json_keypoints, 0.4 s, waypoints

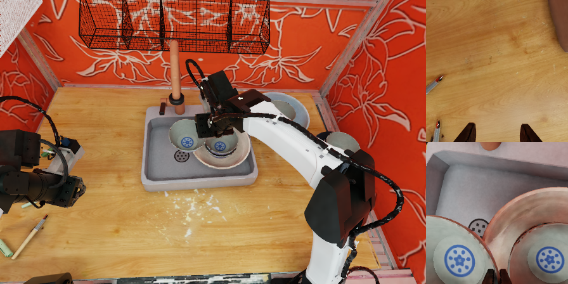R 417 -24 155, 38 32 -87, 30 -93 -21, 6. L 239 306 145, 37 -9 -93, -25 -97 0, 39. Camera 0 0 717, 56 -7 -83, -3 -100 7
{"right": {"points": [371.0, -62.3, 259.8, 412.7, -12.4, 158.1, 420.3, -36.3, 152.8]}, "left": {"points": [194.8, 317.3, 256.0, 231.8, 277.8, 144.8, 246.3, 335.0, 145.0]}}

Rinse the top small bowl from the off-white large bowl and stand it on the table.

{"right": {"points": [335.3, -55.1, 269.6, 417.2, -7.8, 195.0, 424.3, -26.5, 193.6]}, "left": {"points": [193.5, 317.7, 255.5, 231.3, 277.9, 144.9, 245.6, 334.2, 144.9]}}
